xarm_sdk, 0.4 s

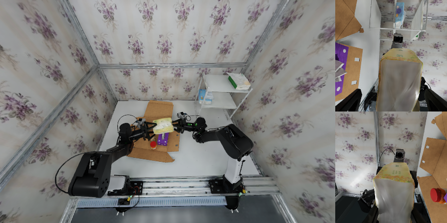R 330 24 187, 8 99 9, 2 9 -100, 37. L 305 132 178, 38 -92 -7, 6 -5 100, 90. Camera -56 59 788, 64 -1 -77, -2 -100 1
right.set_servo_cartesian([329.5, 23.8, 187.1, -84.8, -0.5, -4.4])
right.set_gripper_position(335)
left.set_servo_cartesian([305.3, 132.0, 178.3, 94.0, 2.2, 22.6])
left.set_gripper_position(816)

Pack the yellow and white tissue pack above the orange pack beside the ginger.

right.set_gripper_position(288)
left.set_servo_cartesian([314.6, 133.9, 187.0, 93.3, 1.9, 24.2])
left.set_gripper_position(820)
